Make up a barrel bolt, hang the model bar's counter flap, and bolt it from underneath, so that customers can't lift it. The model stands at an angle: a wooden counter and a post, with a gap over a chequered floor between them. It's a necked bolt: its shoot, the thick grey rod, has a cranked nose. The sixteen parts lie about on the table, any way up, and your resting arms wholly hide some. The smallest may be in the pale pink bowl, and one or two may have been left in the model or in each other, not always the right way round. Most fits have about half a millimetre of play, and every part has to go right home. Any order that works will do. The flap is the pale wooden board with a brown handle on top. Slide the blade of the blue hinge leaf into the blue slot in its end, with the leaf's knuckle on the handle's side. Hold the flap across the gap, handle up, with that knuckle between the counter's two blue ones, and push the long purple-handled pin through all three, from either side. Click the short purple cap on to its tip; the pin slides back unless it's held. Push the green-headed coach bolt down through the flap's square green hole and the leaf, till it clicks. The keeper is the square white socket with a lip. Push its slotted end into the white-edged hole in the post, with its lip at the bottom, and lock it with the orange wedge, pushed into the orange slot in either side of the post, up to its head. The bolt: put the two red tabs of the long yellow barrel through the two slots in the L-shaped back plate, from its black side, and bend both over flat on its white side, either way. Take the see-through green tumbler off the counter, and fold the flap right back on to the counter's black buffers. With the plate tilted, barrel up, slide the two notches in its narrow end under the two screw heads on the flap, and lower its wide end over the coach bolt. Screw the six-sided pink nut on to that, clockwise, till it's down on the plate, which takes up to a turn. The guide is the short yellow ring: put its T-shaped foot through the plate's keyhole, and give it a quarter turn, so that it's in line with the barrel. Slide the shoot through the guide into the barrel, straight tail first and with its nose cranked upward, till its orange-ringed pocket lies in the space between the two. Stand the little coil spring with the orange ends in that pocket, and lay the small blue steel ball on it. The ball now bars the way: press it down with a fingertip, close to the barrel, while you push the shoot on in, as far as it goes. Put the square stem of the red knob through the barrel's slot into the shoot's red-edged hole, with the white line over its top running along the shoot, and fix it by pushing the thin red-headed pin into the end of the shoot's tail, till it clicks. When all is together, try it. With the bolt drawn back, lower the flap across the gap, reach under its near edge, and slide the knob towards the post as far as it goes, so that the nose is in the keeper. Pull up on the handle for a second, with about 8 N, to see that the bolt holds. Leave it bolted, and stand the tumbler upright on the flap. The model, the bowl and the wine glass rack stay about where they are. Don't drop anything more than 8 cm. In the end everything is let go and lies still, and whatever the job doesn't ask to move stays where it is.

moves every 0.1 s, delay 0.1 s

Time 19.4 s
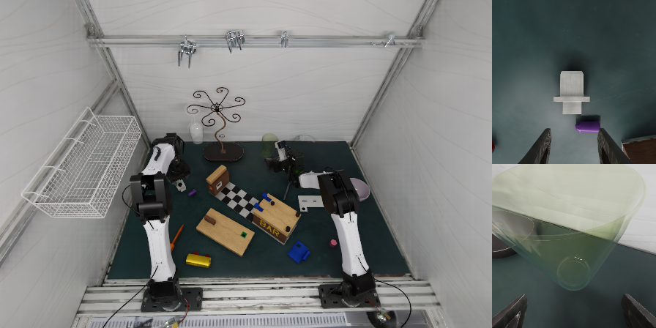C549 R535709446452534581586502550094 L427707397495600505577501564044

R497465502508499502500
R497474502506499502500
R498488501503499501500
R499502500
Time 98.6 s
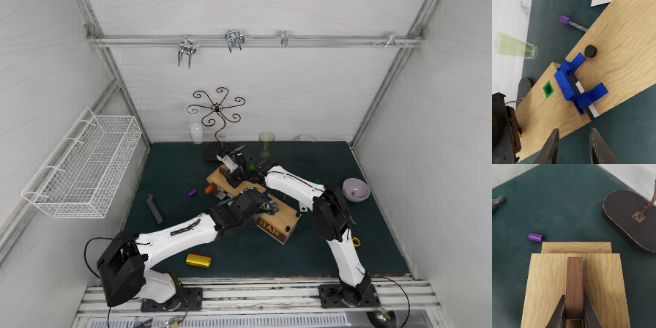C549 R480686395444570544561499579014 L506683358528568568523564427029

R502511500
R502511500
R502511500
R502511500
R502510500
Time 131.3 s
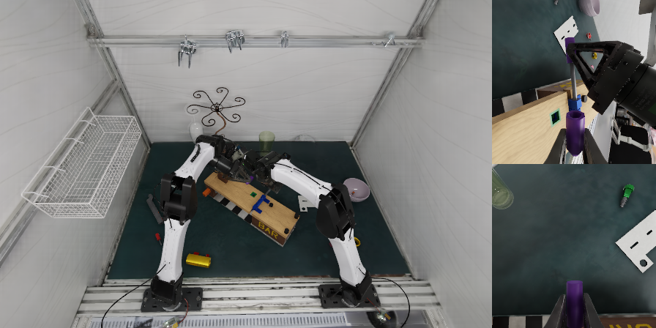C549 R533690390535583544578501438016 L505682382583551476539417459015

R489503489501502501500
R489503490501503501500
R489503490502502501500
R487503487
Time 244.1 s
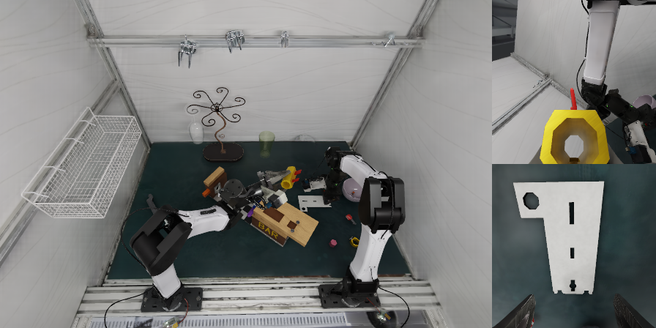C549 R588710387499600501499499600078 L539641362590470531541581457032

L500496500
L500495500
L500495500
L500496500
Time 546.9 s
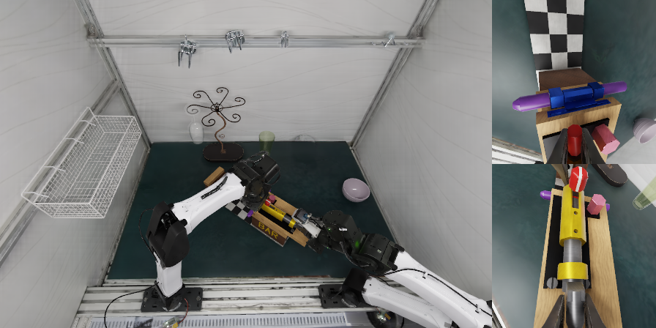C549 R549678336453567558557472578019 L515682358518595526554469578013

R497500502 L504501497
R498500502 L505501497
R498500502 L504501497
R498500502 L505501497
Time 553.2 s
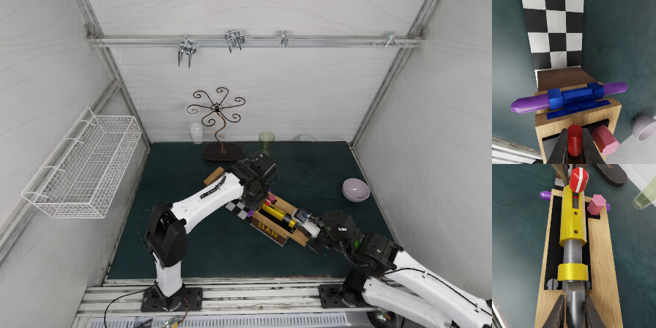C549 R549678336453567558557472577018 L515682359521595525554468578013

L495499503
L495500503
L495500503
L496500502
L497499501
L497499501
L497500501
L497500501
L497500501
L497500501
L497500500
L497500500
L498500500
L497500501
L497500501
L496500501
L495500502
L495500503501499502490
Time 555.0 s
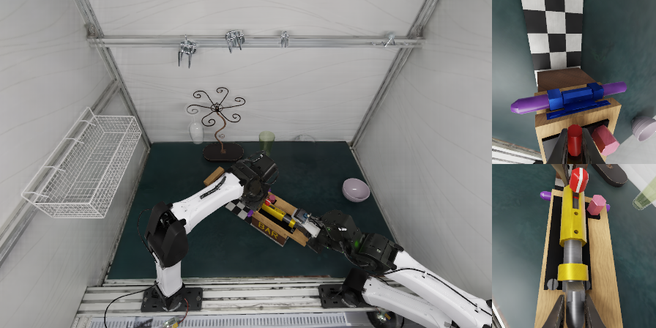C549 R549678336453566558557472577018 L515682359520595525554468578013

L494500503
L494500503
L495500502
L496500502
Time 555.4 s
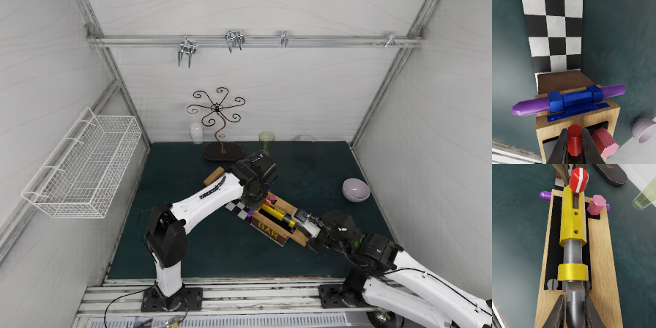C549 R549678336453566558557472577018 L514682359519595527554468578013

L496501502
L497500502
L497501501
hold
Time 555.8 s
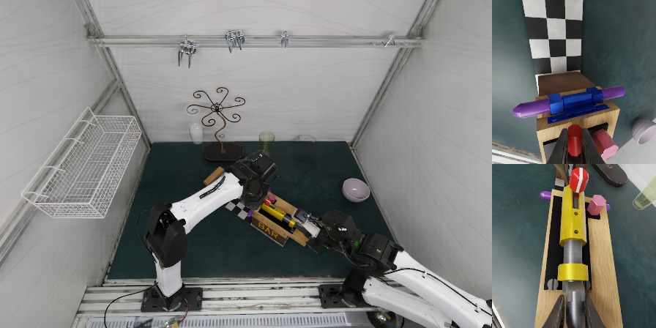C549 R549678336453566558557472577018 L514682360518595527554468578013

hold
hold
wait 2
L500500500500500500514
L500500500500500500509
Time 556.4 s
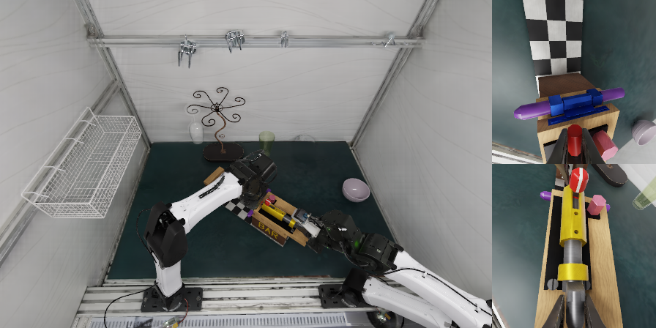C549 R549678336453566558557472577018 L513682360518595527554468578013

L495499504500500500507
L491498507
L490498508498504494479
L492498506495507488479
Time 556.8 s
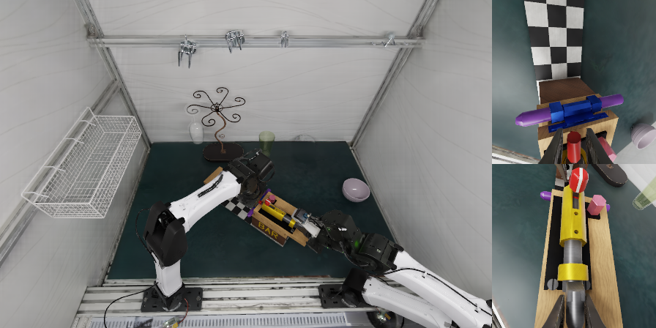C549 R549678336453566558557472577018 L510682362517595527553468578015

L499497502490514477492
L508495499487519468500
L514494496486523461500
L518493494485525457500
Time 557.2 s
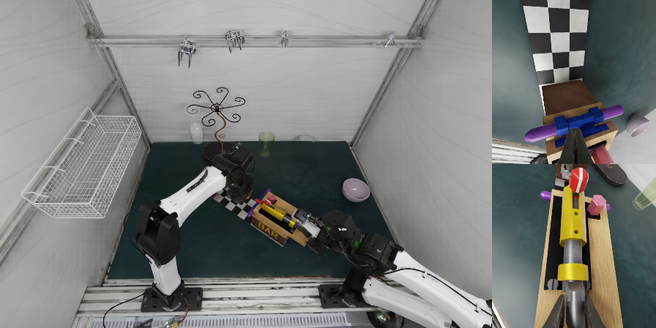C549 R549678336453566558557472577018 L504684365534593516552467579000

L521490492485527454500
L522490493485528453500
L520495492483528453500
L518493492482527453500
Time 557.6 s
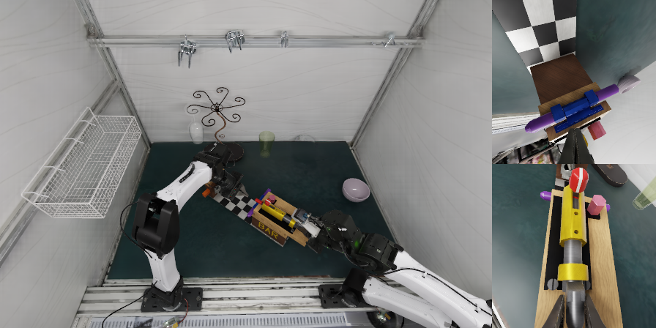C549 R549678336453566558557472577018 L504684366568573494553458574000

L516485491487520463500
L514480489493512474500
L512478487496506483500
L510481491497503489500
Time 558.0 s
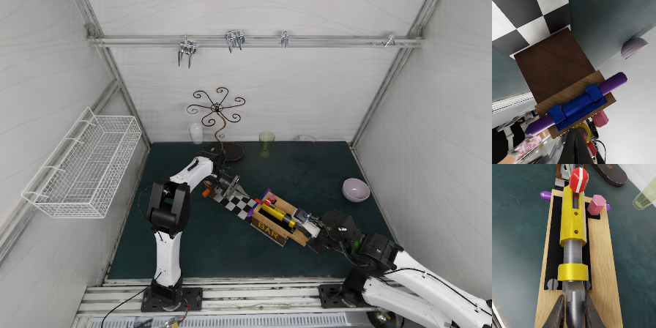C549 R549678336453566558557472577018 L506686366582550474553451569000

L508485493496502492500
L507487494496502493500
L506488496497501494500
L505492498498501496500
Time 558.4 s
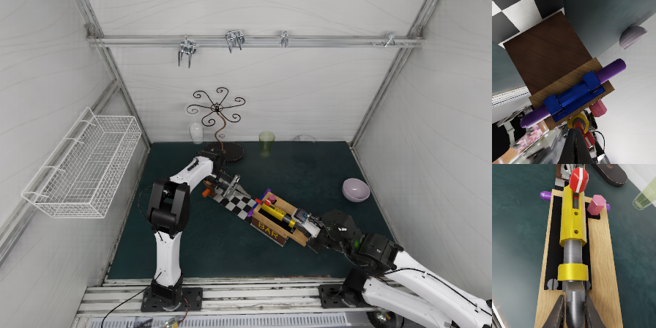C549 R549678336453566558557472577018 L507683365585545472551448569000

L503497499
L502500500
L501503500
L501504500
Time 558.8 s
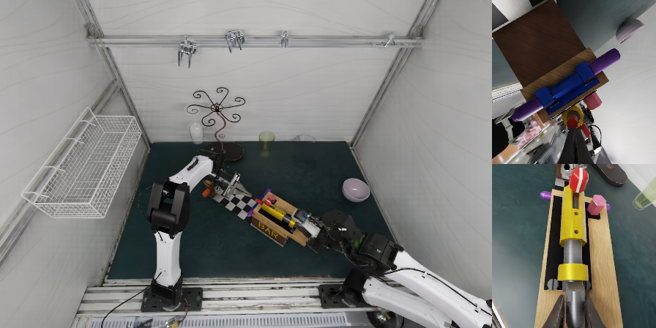C549 R549678336453566558557472577018 L507680364586542471549447569000

L501504500
L501504501
L500504501
L500503501
hold
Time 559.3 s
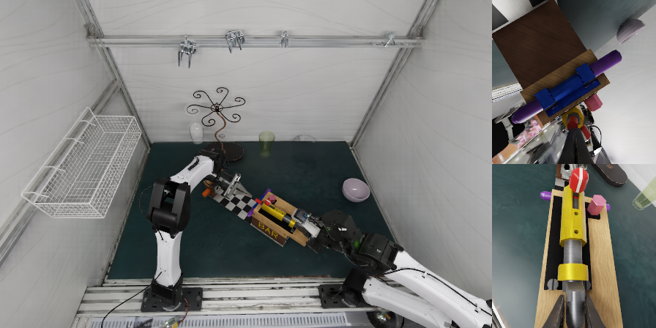C549 R549678336453566558557472577018 L508681364586542470549448569000

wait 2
L504500497
L508500494
L510500492
L510499491
L508495493
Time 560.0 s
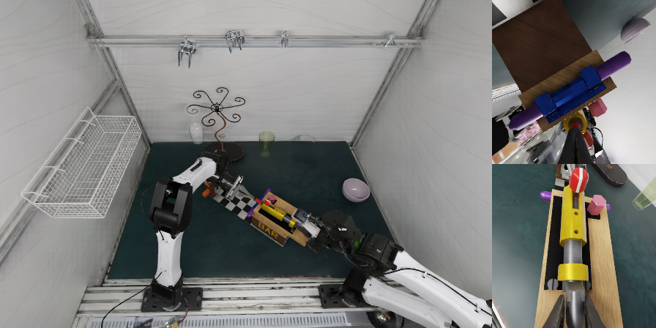C549 R549678336453566558557472577018 L510683363585542468551450570000

L506491495503499499500
L505489496504499499500
L505489495504499499500
L506490493503500499500
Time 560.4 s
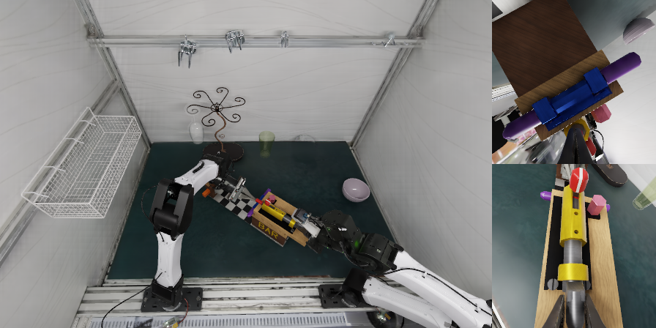C549 R549678336453566558557472577018 L512684361585542468551450571000

L507489493503500498500
R498500501 L507489493502500498500
R497500501 L506489492502500498500
R496500502 L507488490502501497500
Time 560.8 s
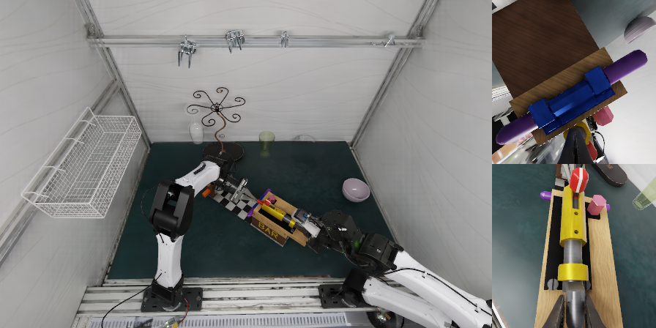C549 R549678336453566558557472577018 L514684360585542468551450570000

R496500504 L507486489502502497500
R496500504 L506485489502502497500
R496500504 L505485489501501497500
R496500503 L505485490501501497500
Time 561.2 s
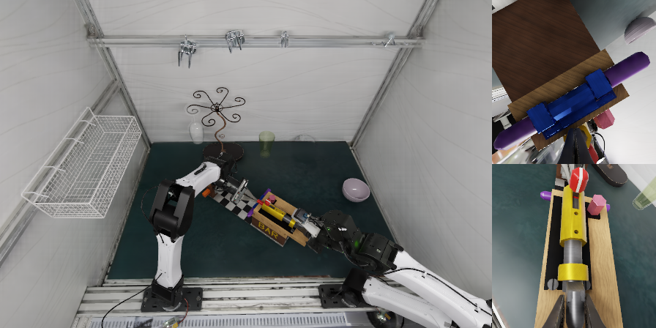C549 R549678336453566558557472577018 L515685360585542468551450570000

R496500503 L505485490501502497500
R496500504 L505484490502502497500
R496500504 L505484490502502497500
R496500503 L505485490501501497500
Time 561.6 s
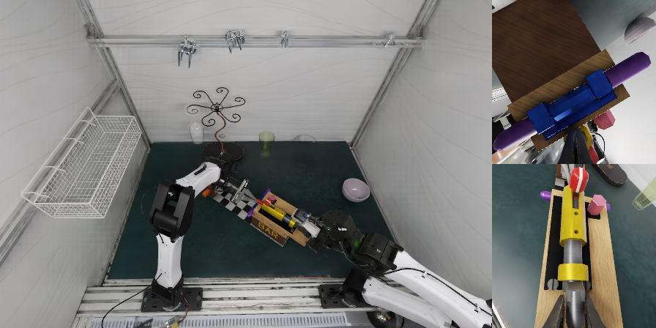C549 R549678336453567558557472577018 L515684360585542469551450570000

R496500503 L505486491500502497500
R496500503 L505487491499502496500
R496500503 L505487492498502496500
R496500503 L505488492498502496500
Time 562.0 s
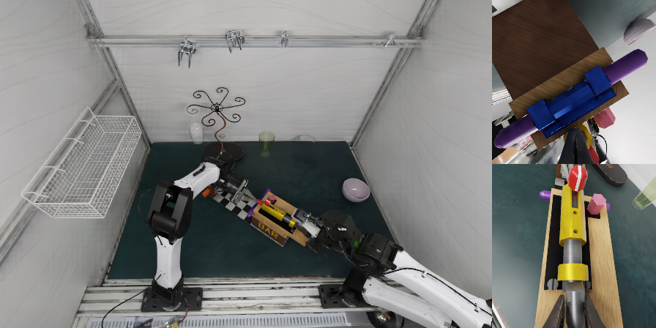C549 R549678336453567558557472577018 L514684360585544470551449569000

R496500503 L505488492498502496500
R496500503 L505488492498502496500
R496500503 L505488492498502496500
R496500503 L505488492498502496500
R496500503 L505488492498502496500
R496500503 L505488492498502496500
R496500503 L505488492498502496500
R496500503 L505488492498502496500
R497500503 L499493498499501498500
R498500502 L494496503500500499500
R498500502 L493497504500500500500
R499500502 L489495505
R500500501 L486492507
L485492507
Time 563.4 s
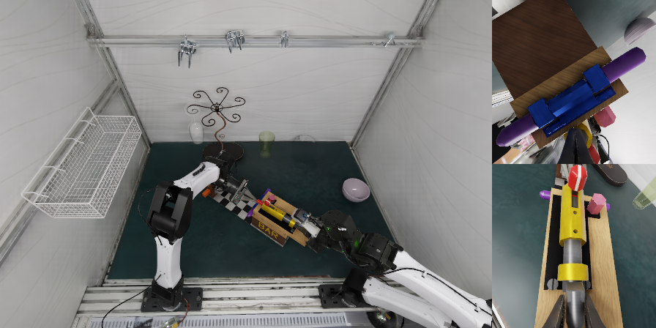C549 R549678336453567558557472577018 L513683360584546470552448567000

L485493507497498499500
L485498508497498500500
L484501510498498501500
L483501513
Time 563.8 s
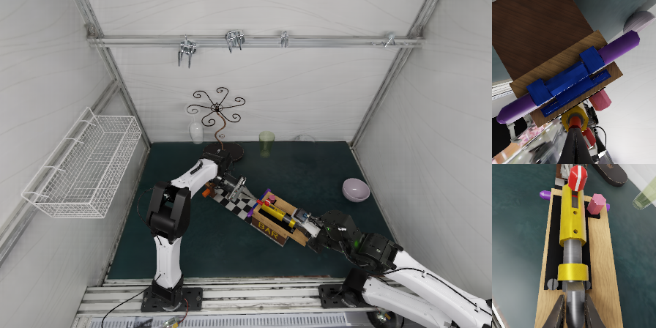C549 R549678336453567558557472577018 L512679359585542468552448568000

L482505515501497503500
L483510516501497504500
L483514517501496504500
L484514518502496504500
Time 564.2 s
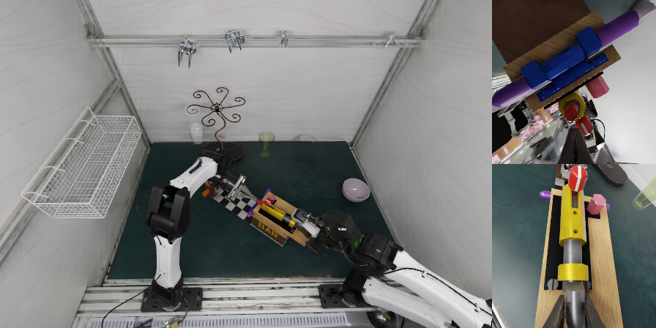C549 R549678336453567558557472577018 L512676358585540466552448568000

L485516518502496504500
L485516518502496505500
L485516518502496505500
L488515515501497505500
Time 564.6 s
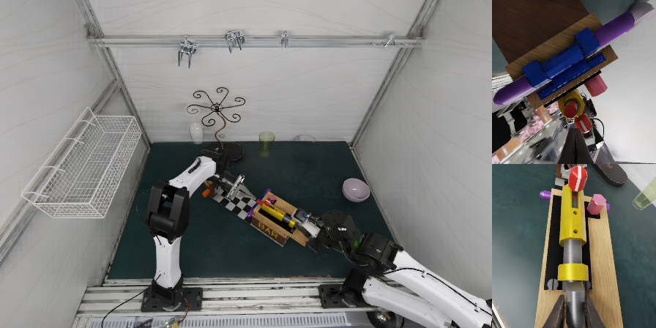C549 R549678336453567558557472577018 L510675359586540468551448569000

L493515510501499505500
L497514504500500504500
L498511501
L499505500
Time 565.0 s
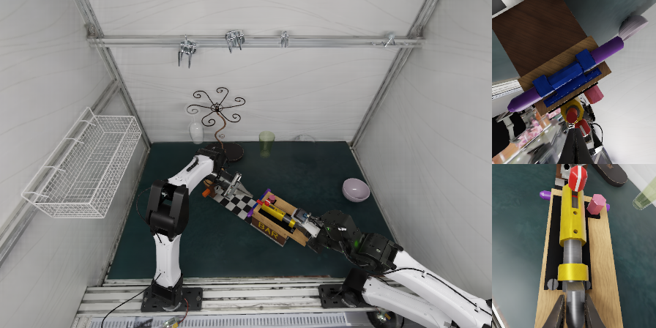C549 R549678336453567558557472577018 L508678362585544470551448569000

L500503500
L500502500
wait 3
L505502497499500499522
L510503494500500498522
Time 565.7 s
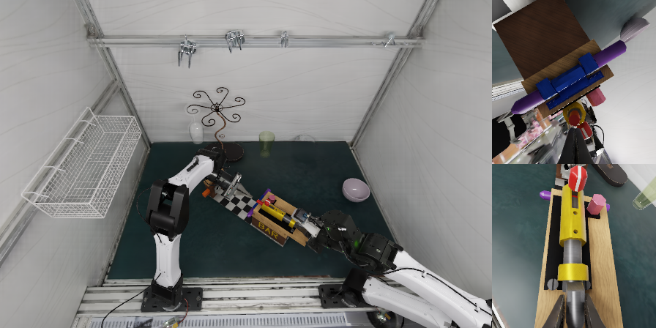C549 R549678336453567558557472577018 L508679362584545470552449569003

L514502491500500497516
L516497491500499496500
L515489493502500496500
L514483495503500495500
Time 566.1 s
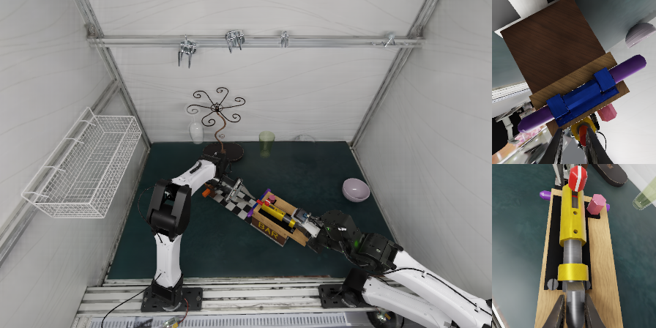C549 R549678336453567558557472577018 L510685360584545469552452571022

L512479496504500495500
L512479493503500495500
L513481491503500495500
L513482491503500496500
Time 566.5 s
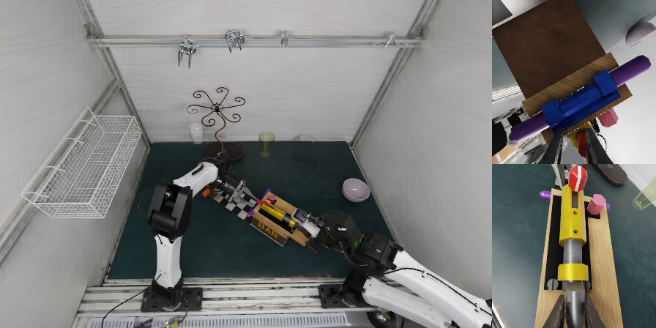C549 R549678336453567558557472577018 L512685360584544470551451571022

L511482494503500496500
L509481496503500496500
L508481496503501496500
L507481494503501496500
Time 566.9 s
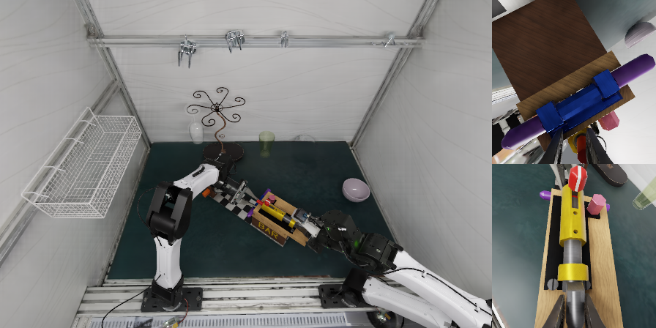C549 R549678336453567558557472577018 L514685359585544471550451571022

L507481494503501496500
L507481494503501496500
L506482494502502496500
L506486494501502496478
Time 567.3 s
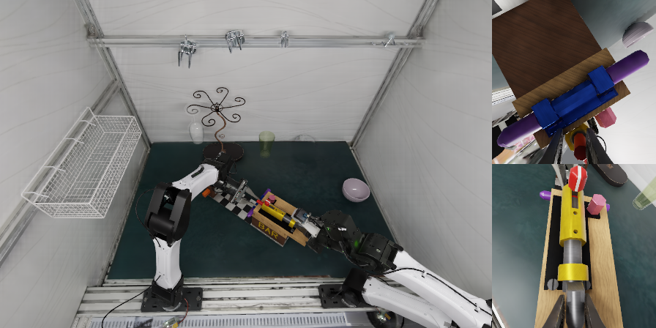C549 R549678336453567558557472577018 L514683359585544472550449570022

L503493495499501497478
L499499500498500500488
L499499500499500499488
L499499500499500499488
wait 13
R499500500 L502499497
R498500501 L504499496
R497500502 L505498495499501499490
R497500502 L506498494
R496500503 L508497492499502498490
R495500504 L509497490498502498490
R495500504 L509497490499502498490
R495500504 L509497490499502498490
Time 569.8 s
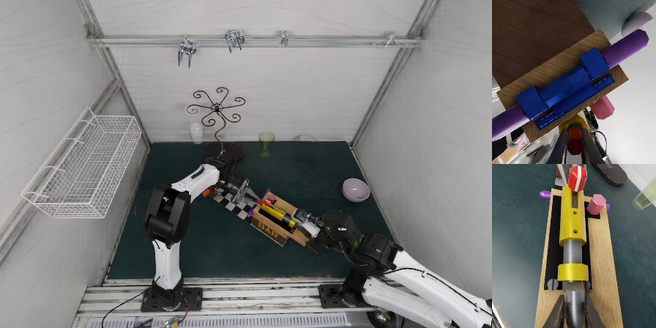C549 R549678336453567558557472577018 L516681358586543471550447569013

R495500504 L509497490499503498490
R495500504 L509497490499503498490
R495500503 L509497490499503498490
R495500504 L509497490499503498490
R495500504 L509497490499503498490
R495500504 L509497490499503498490
R495500504 L509497490499503498490
R495500504 L509497490499503498490
R495500504 L509497490499503498490
R495500504 L509497490499503498490
R495500504 L509497490499503498490
R495500504 L509497490499503498490
R495500504 L509497490499503498490
R495500504 L509497490499503498490
R495500503 L509497490499503498490
R497500503 L506498493500502498490
R498500502 L504498496500501499490
R498500502 L504498496
R499500501 L502499498
R501500500 L500500500501500500490
hold
L499500502
L497501503
L496501505501499501490
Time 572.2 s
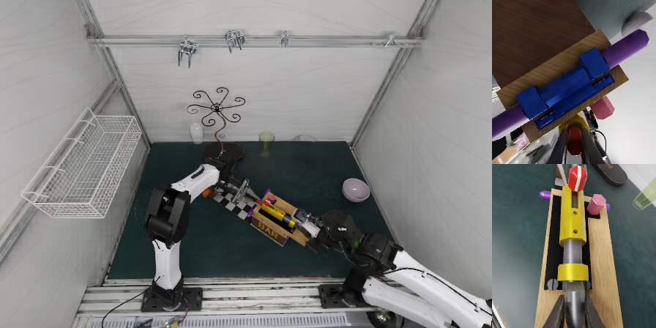C549 R549678336453567558557472577018 L516681358586543471549447569013

L496502505
L496502504
L496502504
L496502504
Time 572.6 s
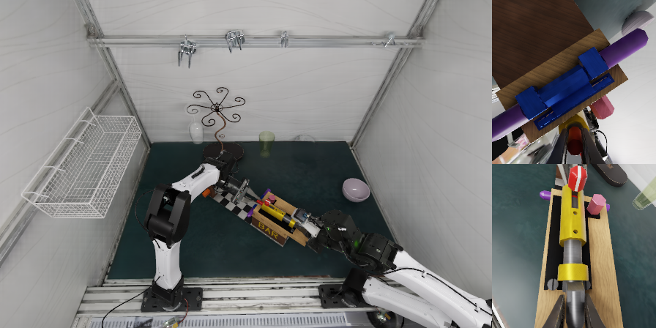C549 R549678336453567558557472577018 L516681358586543471550447568013

L496502504
L496502504
L497502504
L497502503
